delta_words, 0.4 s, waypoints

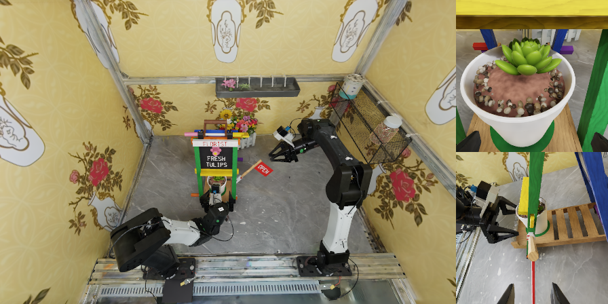R 181 626 507, -90 42 -12, 0 27 96, 31. L -52 776 417, 9 30 95, 100 -3 -9, 93. Camera 889, -1 76 65, 100 1 0

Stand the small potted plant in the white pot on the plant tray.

R right 0 tipaway 0 open 1 L left 13 up 48 near 55 tipaway 2 ccw 3 tipleft 1 open 1
